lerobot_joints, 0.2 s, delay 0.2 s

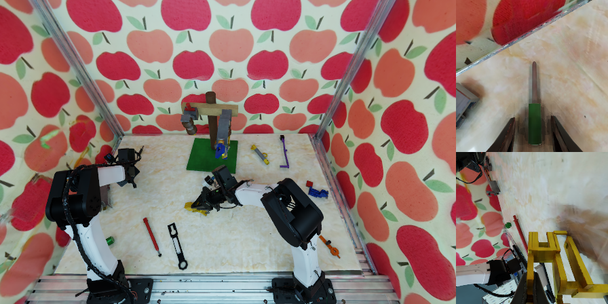R joints 40 115 65 0 -50 57, 270 80 70, -15 86 -50, -6 -51 -86, 6. L joints 7 119 69 -6 -30 -37, 454 452 20, 41 57 -72, 81 -58 0, 40. Camera -59 -56 798, 65 0 -76, 0 -100 0
{"right_j1.pos": 39.6, "right_j2.pos": 114.8, "right_j3.pos": 64.8, "right_j4.pos": 0.3, "right_j5.pos": -49.7, "right_j6.pos": 56.6, "right_grip.pos": 6, "left_j1.pos": 7.5, "left_j2.pos": 119.5, "left_j3.pos": 68.8, "left_j4.pos": -6.4, "left_j5.pos": -30.5, "left_j6.pos": -37.2, "left_grip.pos": 42}

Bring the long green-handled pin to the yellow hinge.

{"right_j1.pos": 39.6, "right_j2.pos": 114.8, "right_j3.pos": 64.8, "right_j4.pos": 0.3, "right_j5.pos": -49.7, "right_j6.pos": 56.6, "right_grip.pos": 0, "left_j1.pos": 7.6, "left_j2.pos": 120.0, "left_j3.pos": 68.7, "left_j4.pos": -5.7, "left_j5.pos": -29.8, "left_j6.pos": -36.8, "left_grip.pos": 42}
